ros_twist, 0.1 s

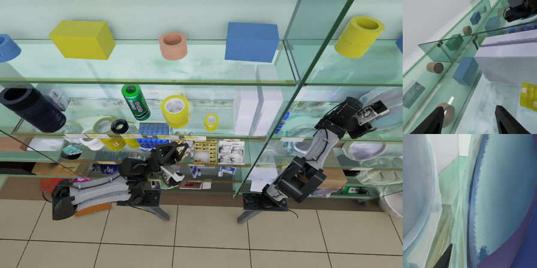R 234 -664 346, 8 -97 -22, -99 -10 7, 32. L 104 71 383, 27 -79 56, 41 -43 -80, 62. Camera -198 -26 971, 52 3 -86, 4 -100 -2

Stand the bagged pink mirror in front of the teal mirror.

right_twist: {linear: {x: -0.014, y: 0.002, z: 0.090}, angular: {x: -0.21, y: -0.25, z: -0.03}}
right_gripper: {position: 0.062}
left_twist: {linear: {x: 0.000, y: 0.000, z: 0.000}, angular: {x: 0.00, y: 0.00, z: 0.00}}
left_gripper: {position: 0.062}
